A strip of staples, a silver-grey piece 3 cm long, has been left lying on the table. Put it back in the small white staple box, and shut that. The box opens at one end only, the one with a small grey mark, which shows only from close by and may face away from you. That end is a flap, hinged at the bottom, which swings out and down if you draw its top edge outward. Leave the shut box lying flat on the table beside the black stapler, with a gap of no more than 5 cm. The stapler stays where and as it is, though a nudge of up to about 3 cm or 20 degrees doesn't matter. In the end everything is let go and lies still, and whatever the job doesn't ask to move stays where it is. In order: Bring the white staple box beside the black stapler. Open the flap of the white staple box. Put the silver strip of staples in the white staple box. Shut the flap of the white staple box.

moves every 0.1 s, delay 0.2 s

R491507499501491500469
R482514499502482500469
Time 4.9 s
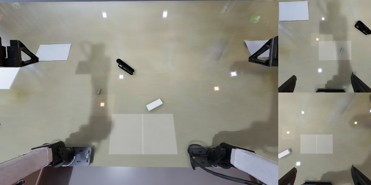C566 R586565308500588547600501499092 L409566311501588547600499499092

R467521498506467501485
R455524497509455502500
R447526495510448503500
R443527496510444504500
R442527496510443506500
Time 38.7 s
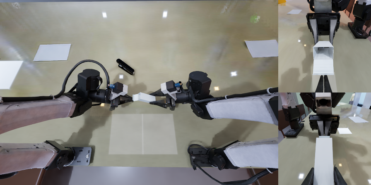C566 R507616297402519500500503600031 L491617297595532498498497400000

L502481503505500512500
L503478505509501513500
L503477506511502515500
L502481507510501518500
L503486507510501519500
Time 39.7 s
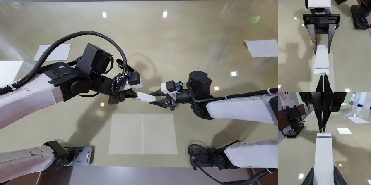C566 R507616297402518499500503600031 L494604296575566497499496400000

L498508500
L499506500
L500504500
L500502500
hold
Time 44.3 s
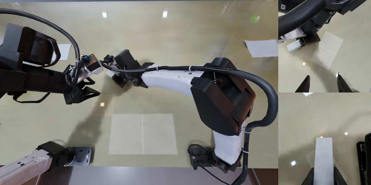C566 R464632334441572537556503583031 L459591298549583525547499412045

R507504507501504499490
R503502503
R502503499
R501503499
R501503498
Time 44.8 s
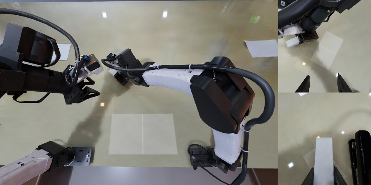C566 R467633337444572541560501580031 L459591298549583525547499412045

R501503498
R501502498
hold
hold
hold
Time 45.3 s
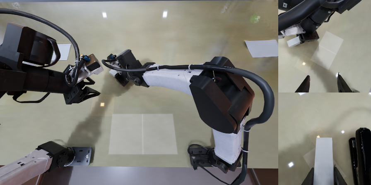C566 R467634337445573541561501580031 L459591298549583525547499412045

hold
R499501505500501500490
R499504509500503500490
R499508513500504500490
R498506516501505501490
R496500518502505502490
R494492516503504502490
R495495512503503502490
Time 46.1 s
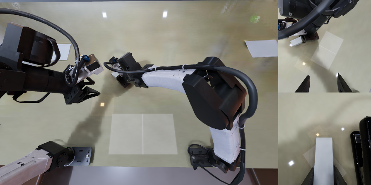C566 R468640338448575541563502578031 L459591298549583525547499412045

R496498510502502502490
R497501508
R497501506
R498504505
R498507504
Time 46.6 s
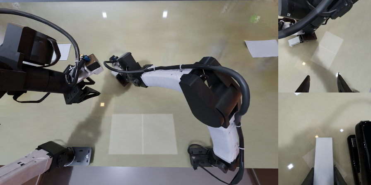C566 R468640340447573543565501576031 L459591298549583525547499412045

R499506504
R500505503
R501505502
R501505502
R501505502
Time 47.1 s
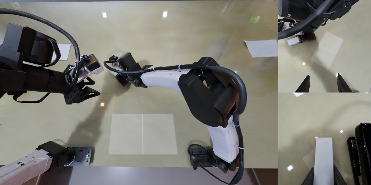C566 R467640341447572544565501576031 L459591298549583525547499412045

R500505502
R500505502
R501505501
R502504500
R502504499499500498518
R502504499499500498518
R502504499500500499515
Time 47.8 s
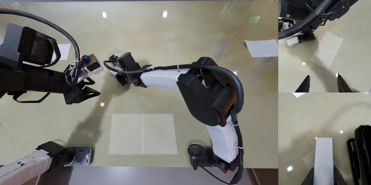C566 R466640342446572545565501576031 L459591298549583525547499412045

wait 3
R497496502
R494492505
R493486506
R492479506
R495465504
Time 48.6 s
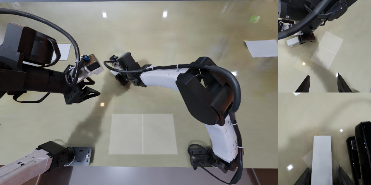C566 R467642342448573544566501575047 L459591298549583525547498412045

R496450502503499502500
R497434501504499504500
R497417501506499505500
R492418506508499508500
R489427510510499510500
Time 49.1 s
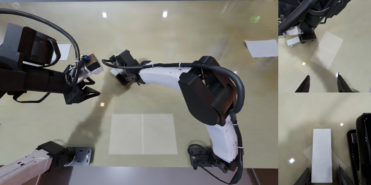C566 R470641340454580538566502575047 L459591298549583525547498412045

R491437507508499509500
R495443502506499506500
R495445503506499507500
R492443506508499508500
R492446506508499508500
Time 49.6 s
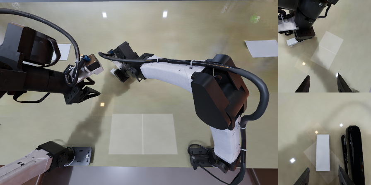C566 R470631340454580539566501575047 L459591298549583525547498412045

R492450506508499508500
R493452505507499507500
R493452505507499507500
R493456505507499507500
R495468503505499505500
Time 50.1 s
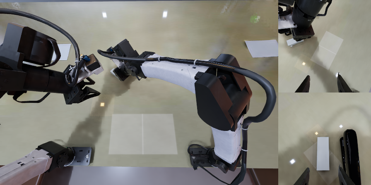C566 R469627341452578541566501575047 L459591298549583525547498412045

R498486500502499503500
hold
R500505499
R500505499
R500505499
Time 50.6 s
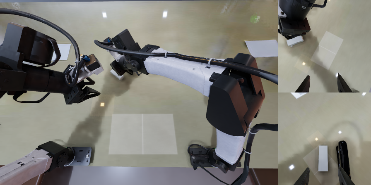C566 R468616342448573545566501575047 L459591298549583525547498412045

R500505499
R501506499
R501506498
R501506498
R501506498
R501506499
R502506499
R501506499
R501505499
R501503500
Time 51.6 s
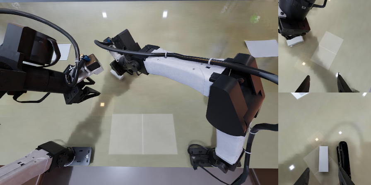C566 R467616342447572545565501576047 L459591298549583525547498412045

R501503500
R500502500
hold
hold
hold
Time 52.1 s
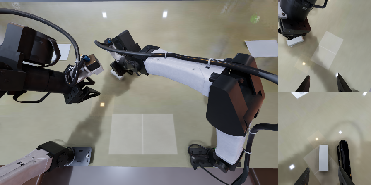C566 R468617342447573544565501576047 L459591298549583525547498412045

hold
hold
hold
hold
hold
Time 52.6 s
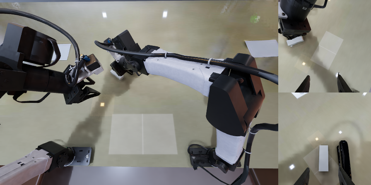C566 R468617342447573544565501576047 L459591298549583525547498412045

hold
hold
hold
hold
hold
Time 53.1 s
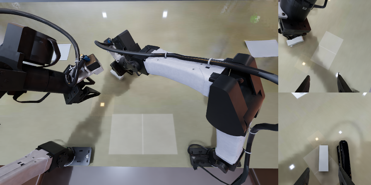C566 R468617342447573544565501576047 L459591298549583525547498412045

done
